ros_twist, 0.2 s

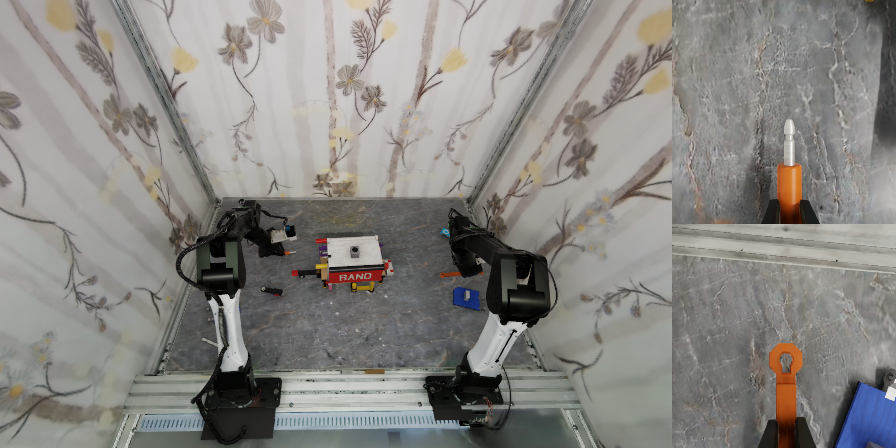R 354 -422 55, 5 -50 -86, -99 -11 1, 11. L 448 251 35, 6 -49 -87, -99 -16 2, 12. Camera -127 63 893, 64 -2 -77, -1 -100 1

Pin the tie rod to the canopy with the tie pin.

right_twist: {linear: {x: 0.000, y: 0.000, z: 0.000}, angular: {x: 0.00, y: 0.00, z: 0.00}}
right_gripper: {position: 0.000}
left_twist: {linear: {x: -0.001, y: 0.000, z: -0.006}, angular: {x: 0.00, y: 0.00, z: 0.00}}
left_gripper: {position: 0.000}
